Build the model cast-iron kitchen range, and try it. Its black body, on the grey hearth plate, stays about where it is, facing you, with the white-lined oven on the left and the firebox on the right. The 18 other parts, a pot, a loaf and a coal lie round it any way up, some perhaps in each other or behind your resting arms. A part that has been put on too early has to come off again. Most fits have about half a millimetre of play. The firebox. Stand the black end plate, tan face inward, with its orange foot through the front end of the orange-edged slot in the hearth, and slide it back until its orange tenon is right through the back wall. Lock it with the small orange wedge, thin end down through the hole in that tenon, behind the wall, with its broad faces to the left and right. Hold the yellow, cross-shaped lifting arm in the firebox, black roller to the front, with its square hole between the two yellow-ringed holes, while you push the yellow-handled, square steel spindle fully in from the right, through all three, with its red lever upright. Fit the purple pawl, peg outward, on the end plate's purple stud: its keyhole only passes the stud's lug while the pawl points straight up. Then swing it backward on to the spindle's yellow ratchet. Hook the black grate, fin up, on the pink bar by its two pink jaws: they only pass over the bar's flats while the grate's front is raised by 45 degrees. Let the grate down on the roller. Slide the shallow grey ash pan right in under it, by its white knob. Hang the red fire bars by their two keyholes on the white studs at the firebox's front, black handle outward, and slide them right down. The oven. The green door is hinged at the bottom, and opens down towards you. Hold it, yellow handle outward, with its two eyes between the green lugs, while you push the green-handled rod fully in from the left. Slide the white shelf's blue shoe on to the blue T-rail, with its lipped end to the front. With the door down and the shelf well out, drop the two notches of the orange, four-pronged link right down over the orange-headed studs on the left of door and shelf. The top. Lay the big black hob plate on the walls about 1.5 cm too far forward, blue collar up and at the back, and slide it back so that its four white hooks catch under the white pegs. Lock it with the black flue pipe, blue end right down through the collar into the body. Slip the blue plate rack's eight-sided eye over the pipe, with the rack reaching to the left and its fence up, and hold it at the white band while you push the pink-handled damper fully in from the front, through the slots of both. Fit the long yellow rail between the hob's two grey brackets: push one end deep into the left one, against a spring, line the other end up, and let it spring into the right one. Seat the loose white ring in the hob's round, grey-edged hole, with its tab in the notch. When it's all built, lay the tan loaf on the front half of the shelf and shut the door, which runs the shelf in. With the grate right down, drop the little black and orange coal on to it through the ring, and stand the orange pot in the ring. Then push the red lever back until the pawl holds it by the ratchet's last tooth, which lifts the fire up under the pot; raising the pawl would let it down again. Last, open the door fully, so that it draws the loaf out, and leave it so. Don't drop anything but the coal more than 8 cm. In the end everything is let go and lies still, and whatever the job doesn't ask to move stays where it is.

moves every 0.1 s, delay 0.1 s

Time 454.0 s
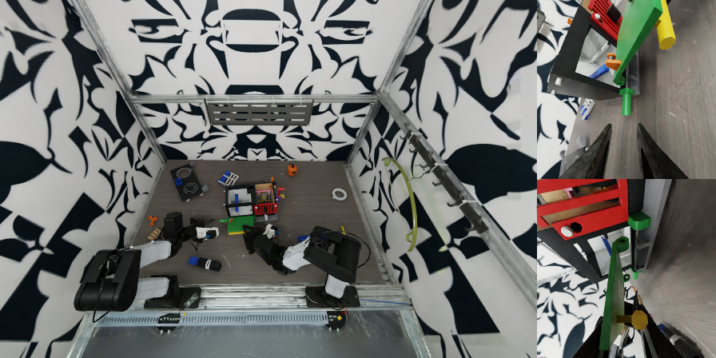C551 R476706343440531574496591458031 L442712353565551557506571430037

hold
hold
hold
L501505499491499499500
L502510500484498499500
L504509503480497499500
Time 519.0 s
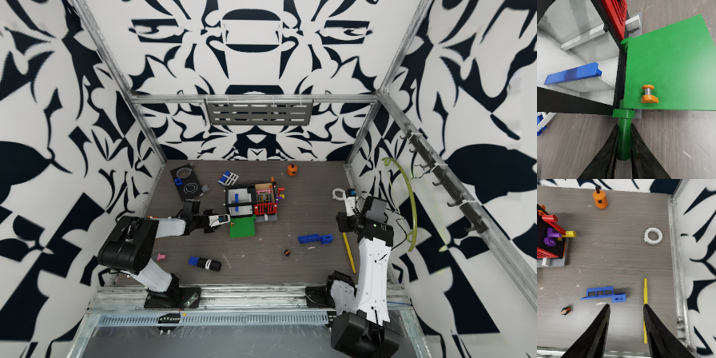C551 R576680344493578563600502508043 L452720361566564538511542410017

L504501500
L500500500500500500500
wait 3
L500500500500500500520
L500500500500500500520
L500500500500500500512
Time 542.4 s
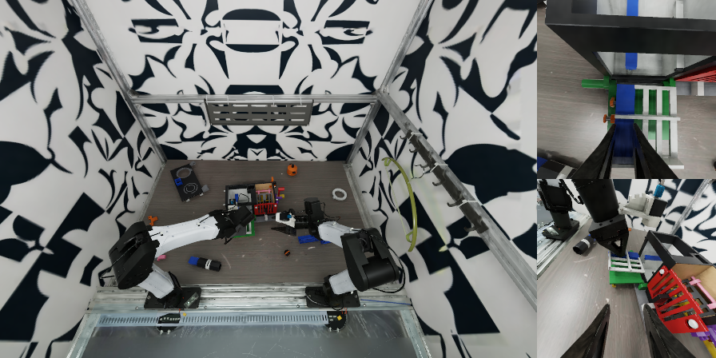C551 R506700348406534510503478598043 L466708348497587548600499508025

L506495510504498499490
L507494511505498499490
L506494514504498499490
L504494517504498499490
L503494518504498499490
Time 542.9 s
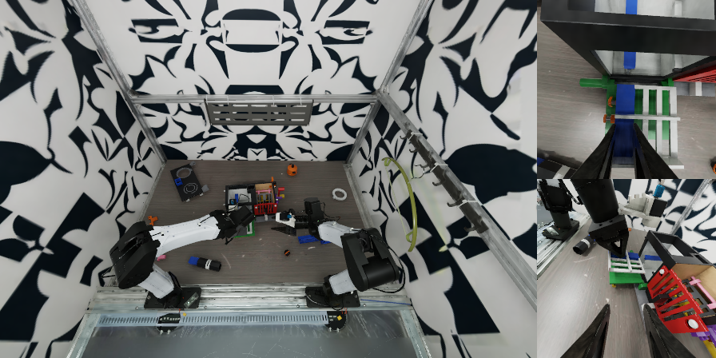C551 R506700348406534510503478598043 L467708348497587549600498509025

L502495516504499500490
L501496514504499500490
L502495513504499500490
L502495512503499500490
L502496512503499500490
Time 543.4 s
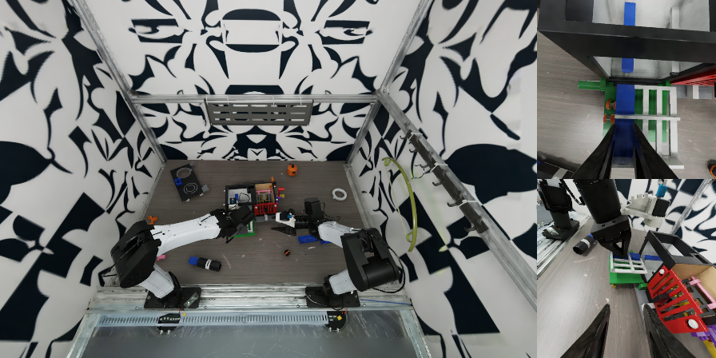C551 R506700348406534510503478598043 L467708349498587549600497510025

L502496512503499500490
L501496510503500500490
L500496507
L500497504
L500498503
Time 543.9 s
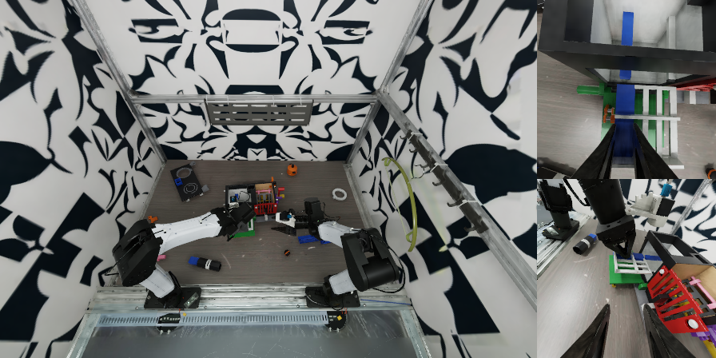C551 R506700348406534510503478598043 L468707351498586551599497510025

L500499502
hold
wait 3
L499501500500499501490
L499502500
L499502500
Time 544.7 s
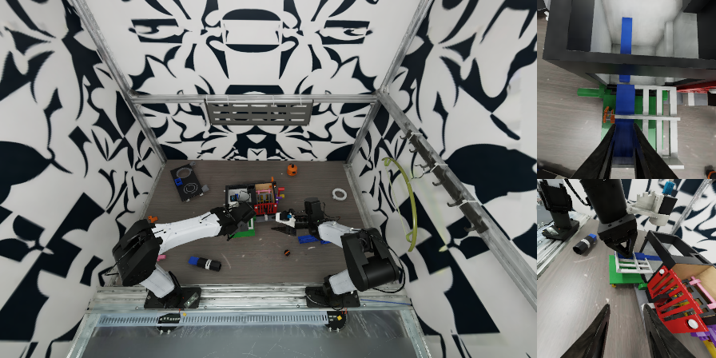C551 R506700348406534510503478598043 L468707352497586552599497510025

hold
hold
hold
hold
L500500500
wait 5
L499500500
hold
hold
hold
hold
L499500502
L499500504501500500490
L499500506
L500500507
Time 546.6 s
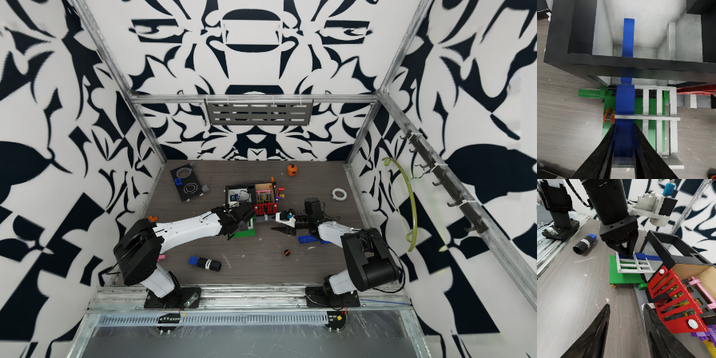C551 R506700348406534510503478598043 L467707353496585552599498511025

L501500506
L501500506
L501500505
L501501503
L500501503
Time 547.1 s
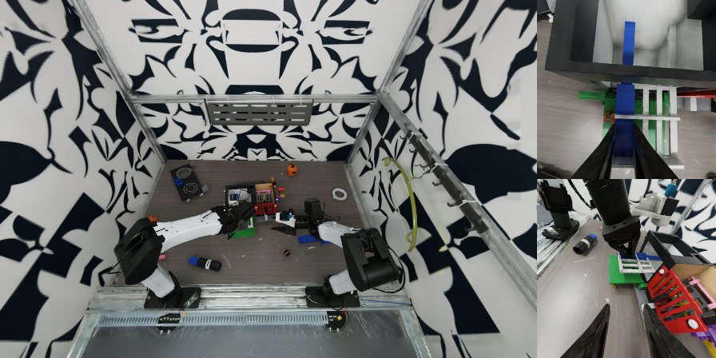C551 R506700348406534510503478598043 L467707354496585552599498511025

L500501503
L500501502
L501501501
hold
hold
L501500502501501500490
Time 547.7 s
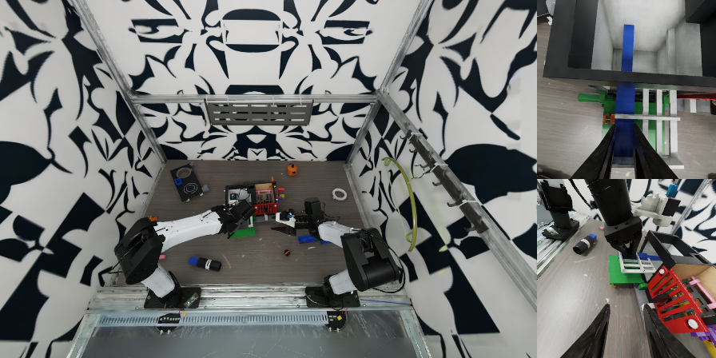C551 R506700348406534510503478598043 L467707355496585553599498511025

L501499505
L501498507502501499490
L502497509
L502497507
L502497507
L503497508
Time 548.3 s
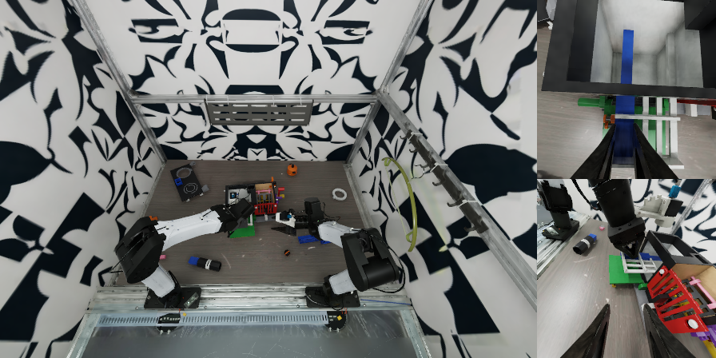C551 R506700348406534510503478598043 L467707357496584554599498510025

L503497509
L503497510
L502497510
L502497510
L502497510
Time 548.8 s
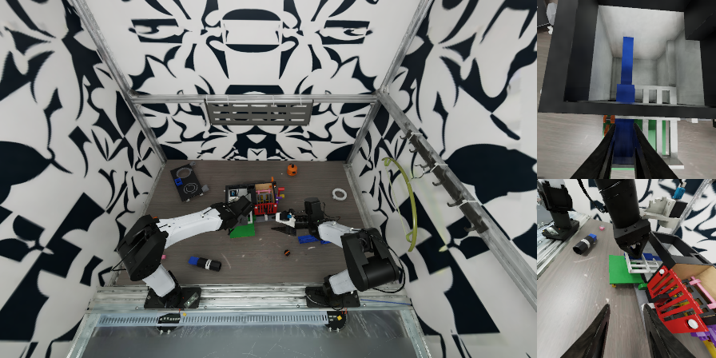C551 R506700348406534510503478598043 L466707360496584554599498510025

L501497511
L501497511
L500497512500499499490
L501497510
L501498507
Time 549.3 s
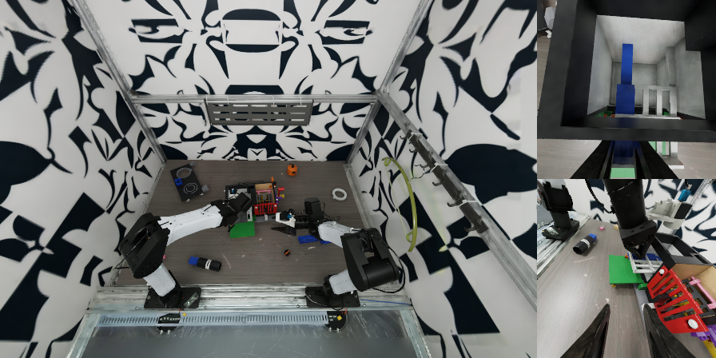C551 R506700348406534510503478598043 L466707363496584554599498510025

L500500500500500500490
L500500500
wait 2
L500500500500500500514
L500500500500500500514
L500500500500500500513
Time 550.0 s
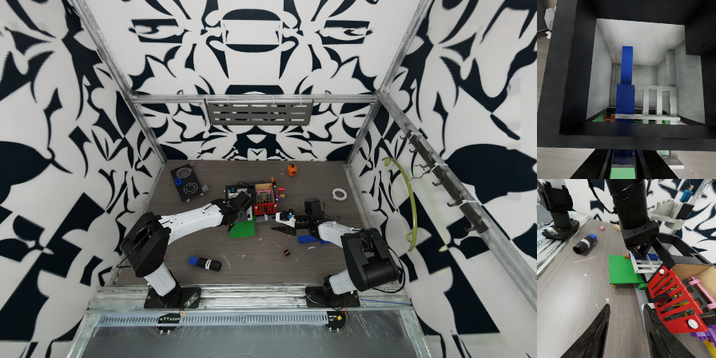C551 R506700348406534510503478598043 L466707363496584554599498510031

hold
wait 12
L494495486496499503500
L489488473493498506500
L493477468493502506500
L499467467495507504500
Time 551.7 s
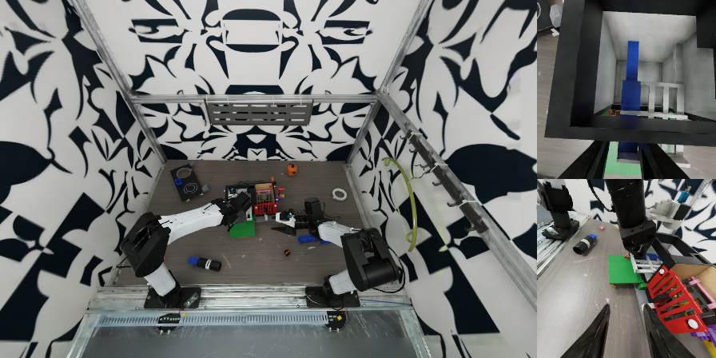C551 R506700348406534510503478598043 L464706361493586550599502511038

L490466468492516506500
L481470470489524508500
L460480476485530511500
L442487481483533514500
L426496487481533517500
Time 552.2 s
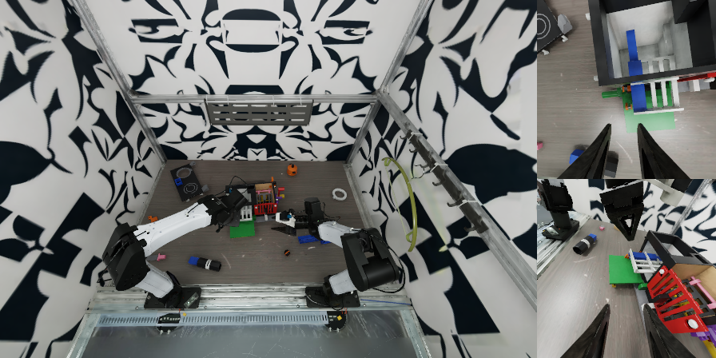C551 R506700348406534510503478598043 L458695352496591542599509490038

L420505486478534520500
L421510490475534521500
L422509494473534520500
L425507502471532518500
L428503512470529516500
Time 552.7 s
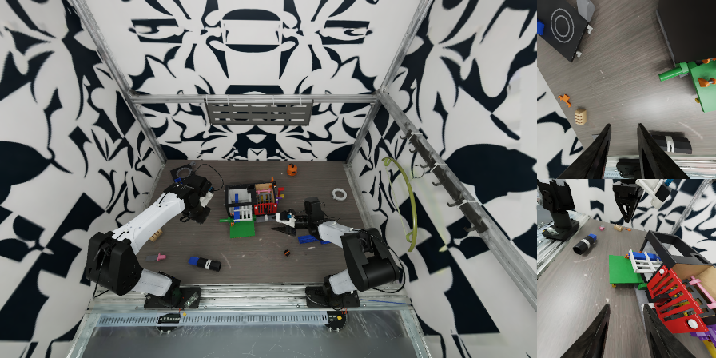C551 R506700348406534510503478598043 L425696353484597520588523458038

L430504519470527514500
L429505520470525512500
L429509519471521510500
L430513519472518509500
L436517515474515506500
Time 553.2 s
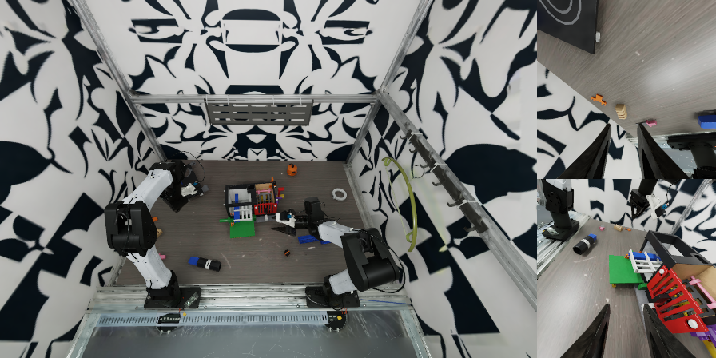C551 R506700348406534510503478598043 L395699365472596493573517434038

L442520512476512505500
L452521506480510503500
L459520503482508502500
L468519500486506501500
L474518500488505501500
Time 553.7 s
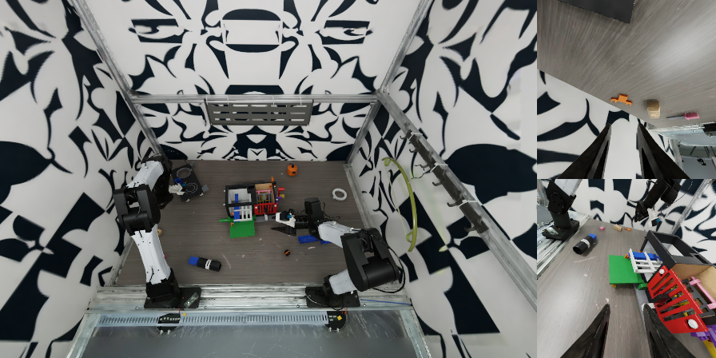C551 R506700348406534510503478598043 L373708373466591476566505425038

L482517495490503501500
L487516492491502500500
L493511491492501500500
L496506493494501500500
L498503495496501500500
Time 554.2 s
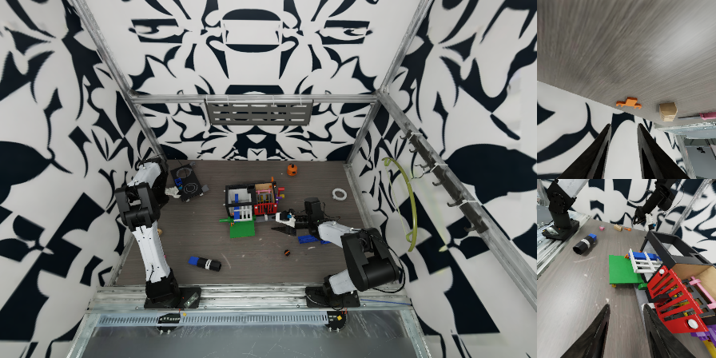C551 R506700348406534510503478598043 L367714373465589470565500424038

L499502495496501500500
L499502495496501500500
L499502495496501500500
L500502495496501500500
L500501495497501500500
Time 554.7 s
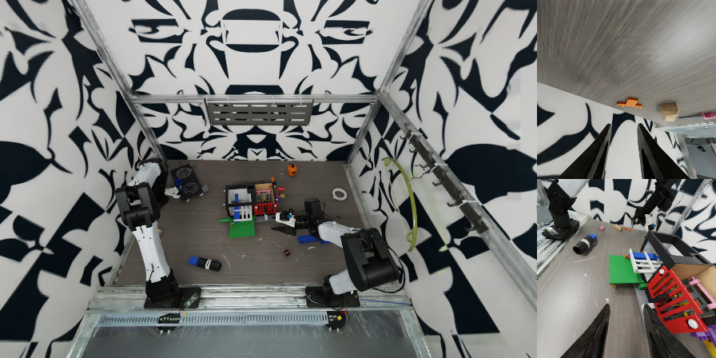C551 R506700348406534510503478598043 L366714373465588469565499424038

L500501496
L500500497
L501500498
L501500498
L501500498
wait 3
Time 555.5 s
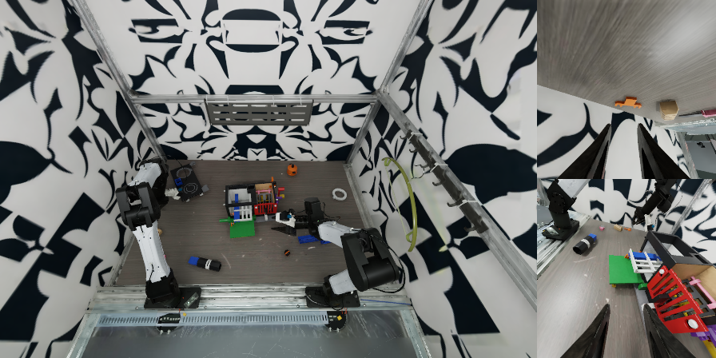C551 R506700348406534510503478598043 L366715372465588467564497423038

hold
hold
hold
L496507499501506501500
L492516498501512503500
L492519496502514503500
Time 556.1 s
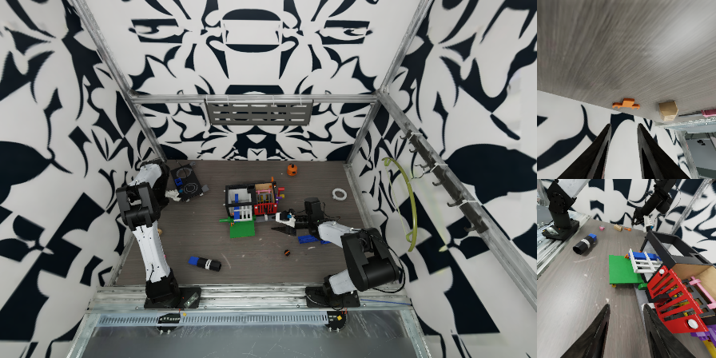C551 R506700348406534510503478598043 L367718370465587465562494422038

L490512502506512503500
L490504508508509503500
L491498512509506503500
L491498511508504503500
L492499509507502502500
